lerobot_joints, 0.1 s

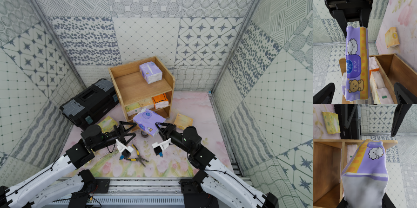R joints 41 43 34 3 -10 -91, 221 -74 289, 62 78 -12, 8 8 99, 35. L joints -44 47 38 -2 16 94, 202 49 289, 48 -86 -18, -9 15 -98, 90. Camera -107 -65 881, 63 0 -78, 0 -100 0
{"right_j1.pos": 40.9, "right_j2.pos": 42.9, "right_j3.pos": 33.8, "right_j4.pos": 2.6, "right_j5.pos": -10.2, "right_j6.pos": -91.1, "right_grip.pos": 38, "left_j1.pos": -44.1, "left_j2.pos": 46.6, "left_j3.pos": 38.4, "left_j4.pos": -2.4, "left_j5.pos": 16.5, "left_j6.pos": 94.2, "left_grip.pos": 99}

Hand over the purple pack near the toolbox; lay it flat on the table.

{"right_j1.pos": 40.9, "right_j2.pos": 41.7, "right_j3.pos": 32.5, "right_j4.pos": 4.5, "right_j5.pos": -11.7, "right_j6.pos": -91.5, "right_grip.pos": 0, "left_j1.pos": -44.4, "left_j2.pos": 46.1, "left_j3.pos": 38.2, "left_j4.pos": -1.7, "left_j5.pos": 16.1, "left_j6.pos": 94.1, "left_grip.pos": 100}
